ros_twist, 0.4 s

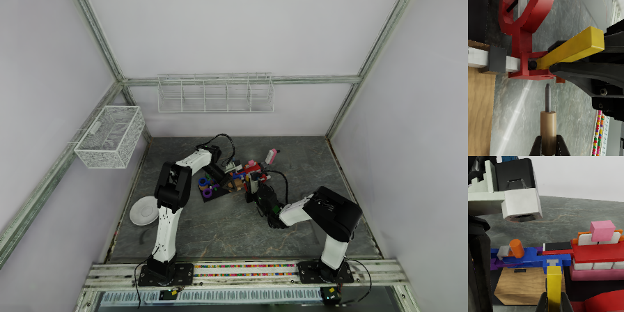R 360 -24 96, 87 39 -29, 39 -92 -6, 9. L 335 43 83, -34 -69 -64, -65 -32 69, 12. Camera -114 58 871, 64 -2 -77, -2 -100 1

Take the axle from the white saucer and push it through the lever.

right_twist: {linear: {x: 0.000, y: 0.000, z: 0.000}, angular: {x: 0.00, y: 0.00, z: 0.00}}
right_gripper: {position: 0.000}
left_twist: {linear: {x: 0.000, y: -0.012, z: 0.000}, angular: {x: 0.00, y: 0.00, z: 0.00}}
left_gripper: {position: 0.001}
